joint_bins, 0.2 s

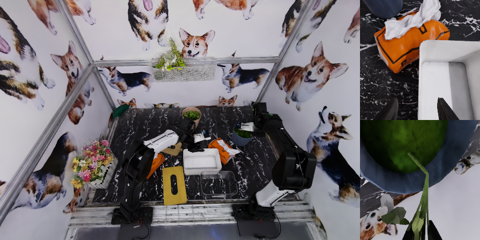R joints -7 94 81 -52 22 -81, 382 -405 177, 35 -41 -84, 86 -22 46, 14. L joints -38 115 86 -29 36 41, 324 -71 117, -2 -72 -70, -100 -1 3, 48. Camera -122 60 896, 64 -1 -77, -3 -100 -1

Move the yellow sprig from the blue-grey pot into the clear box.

128 129 147 110 128 128 28 124 110 119 131 114 105 171
